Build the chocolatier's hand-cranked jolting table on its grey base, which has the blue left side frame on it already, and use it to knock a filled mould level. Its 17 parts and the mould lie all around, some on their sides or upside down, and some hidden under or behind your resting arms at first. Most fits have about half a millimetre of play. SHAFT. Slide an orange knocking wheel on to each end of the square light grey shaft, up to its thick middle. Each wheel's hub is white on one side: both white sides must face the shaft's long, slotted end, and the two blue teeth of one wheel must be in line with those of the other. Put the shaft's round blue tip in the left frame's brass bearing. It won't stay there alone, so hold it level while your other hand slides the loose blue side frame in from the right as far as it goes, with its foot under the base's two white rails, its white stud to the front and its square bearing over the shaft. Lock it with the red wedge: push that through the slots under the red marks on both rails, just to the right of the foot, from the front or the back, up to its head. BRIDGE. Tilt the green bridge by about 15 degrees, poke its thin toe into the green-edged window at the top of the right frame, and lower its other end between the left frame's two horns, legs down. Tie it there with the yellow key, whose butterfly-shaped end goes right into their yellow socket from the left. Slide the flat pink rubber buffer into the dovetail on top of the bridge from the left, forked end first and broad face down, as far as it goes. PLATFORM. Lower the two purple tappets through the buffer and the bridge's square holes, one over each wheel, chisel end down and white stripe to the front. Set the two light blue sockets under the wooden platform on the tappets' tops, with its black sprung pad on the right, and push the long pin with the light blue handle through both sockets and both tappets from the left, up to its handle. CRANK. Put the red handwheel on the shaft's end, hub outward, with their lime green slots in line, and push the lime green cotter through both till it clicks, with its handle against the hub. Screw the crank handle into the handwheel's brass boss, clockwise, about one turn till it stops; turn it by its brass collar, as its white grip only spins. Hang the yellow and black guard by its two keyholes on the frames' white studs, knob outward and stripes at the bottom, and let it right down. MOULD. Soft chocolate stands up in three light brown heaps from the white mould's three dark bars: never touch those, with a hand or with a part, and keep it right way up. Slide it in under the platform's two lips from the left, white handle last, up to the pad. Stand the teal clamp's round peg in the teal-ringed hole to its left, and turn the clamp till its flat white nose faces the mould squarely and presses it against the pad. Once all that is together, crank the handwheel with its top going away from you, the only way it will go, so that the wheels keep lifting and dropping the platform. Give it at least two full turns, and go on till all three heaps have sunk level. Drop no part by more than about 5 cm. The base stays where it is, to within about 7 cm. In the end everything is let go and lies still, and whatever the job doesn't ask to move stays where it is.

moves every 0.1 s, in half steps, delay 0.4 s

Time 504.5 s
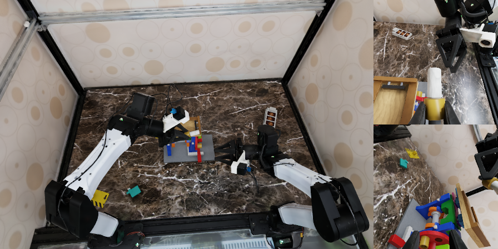C557 R521690334401513497487412545034 L499673341585553506512493401021

R454472499537502519500 L480528477503498514490
R454476501529504514500 L487508491505498508490
R460476505521506512500 L492496499508498505490
R469476508517508509500 L494492502506498502490
R483480513513508509500 L494492500506498502490
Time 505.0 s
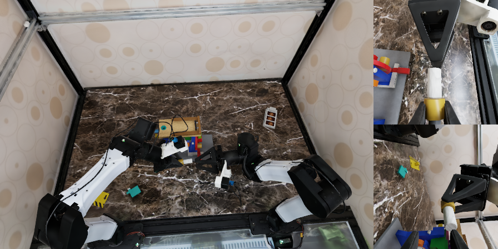C557 R506692328401507486490402517034 L494690327575566501512488401021

R491484511510508507500 L496492500506498502490
R495486510508506507500 L496492500
R495484508508504505500 L498496500
R496484506508504505500
R496486506506504504500
